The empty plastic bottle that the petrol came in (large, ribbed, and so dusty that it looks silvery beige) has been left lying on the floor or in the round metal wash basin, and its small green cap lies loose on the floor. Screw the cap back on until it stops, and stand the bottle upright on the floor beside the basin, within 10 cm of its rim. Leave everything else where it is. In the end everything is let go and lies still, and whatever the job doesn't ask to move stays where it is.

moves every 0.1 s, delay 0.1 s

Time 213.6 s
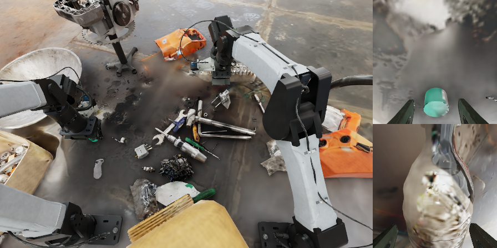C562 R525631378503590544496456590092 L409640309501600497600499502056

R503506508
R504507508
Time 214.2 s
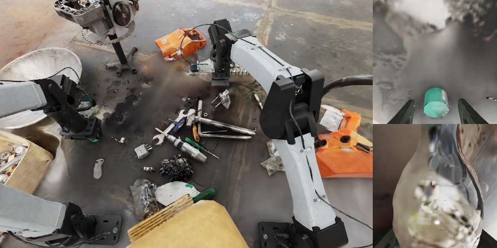C562 R525634380503590544496456590092 L409640309502600497600499502056

R503500504
R503499504
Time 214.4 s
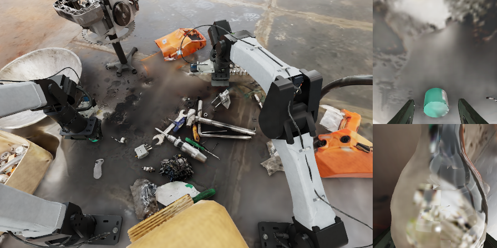C562 R525634380503590544496456590092 L409640309502600497600499502056

R503500503
R503500503
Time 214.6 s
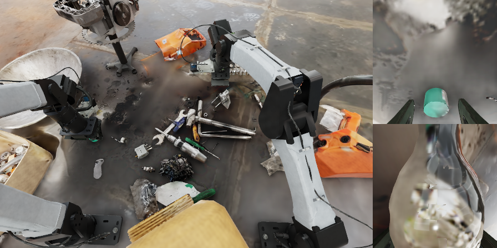C562 R525634380503589545496456590092 L409640309502600497600499502056

R503501502
hold
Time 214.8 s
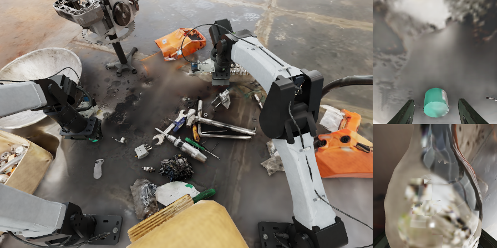C562 R526634381503589545497456590092 L409640309502600497600499502056

hold
R498501499
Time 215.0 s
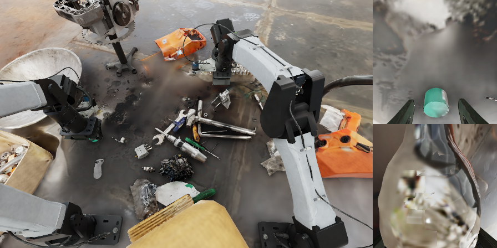C562 R526634381502589545498455589092 L409640309502600497600499502056

R499501499
hold
